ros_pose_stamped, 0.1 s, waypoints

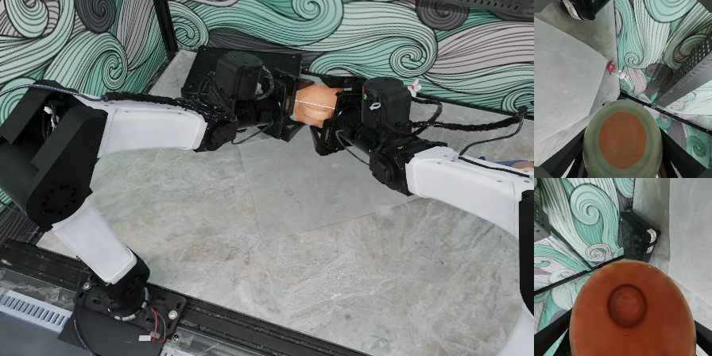R 412 59 205, 67 67 -31, -42 0 -91, 96. L 414 94 197, 74 -57 -36, 43 0 90, 80. Camera -133 -1 703, 56 18 -81, 30 -95 0
right_pose: {position: {x: 0.4121, y: 0.0587, z: 0.2049}, orientation: {x: -0.692, y: 0.420, z: -0.141, w: 0.570}}
right_gripper: {position: 0.0962}
left_pose: {position: {x: 0.4140, y: 0.0942, z: 0.1971}, orientation: {x: 0.683, y: 0.459, z: 0.182, w: 0.538}}
left_gripper: {position: 0.0799}

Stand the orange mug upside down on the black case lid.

right_pose: {position: {x: 0.3750, y: 0.0222, z: 0.2149}, orientation: {x: -0.695, y: 0.421, z: -0.141, w: 0.566}}
left_pose: {position: {x: 0.4141, y: 0.0954, z: 0.1989}, orientation: {x: 0.684, y: 0.455, z: 0.187, w: 0.538}}
left_gripper: {position: 0.0390}
